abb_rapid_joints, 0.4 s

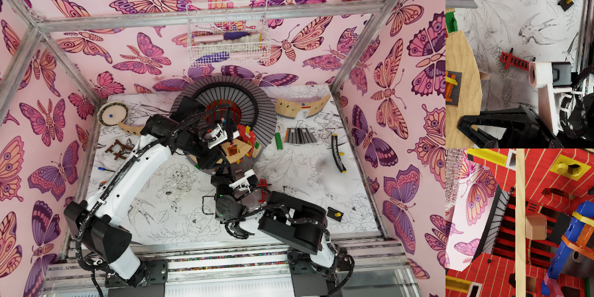R joints 63 120 45 79 68 67, 325 -14 144, 99 -11 -1, -4 -33 -94, 5. L joints -33 107 105 -67 38 29, 294 -8 247, -10 -68 -73, -91 -24 34, 33. Camera 25 7 869, 44 -2 -90, -6 -100 -1
T_ROB_R: MoveAbsJ [63.4,119.8,45.0,78.7,68.5,66.8], vmax, fine, tool0;
T_ROB_R: g_MoveTo 4.7;
T_ROB_L: MoveAbsJ [-33.1,107.0,105.3,-67.3,38.1,28.8], vmax, fine, tool0;
T_ROB_L: g_MoveTo 33.2;

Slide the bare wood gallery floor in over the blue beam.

T_ROB_R: MoveAbsJ [62.9,129.6,50.8,84.6,73.2,78.1], vmax, fine, tool0;
T_ROB_R: g_MoveTo 0.0;
T_ROB_L: g_MoveTo 33.1;
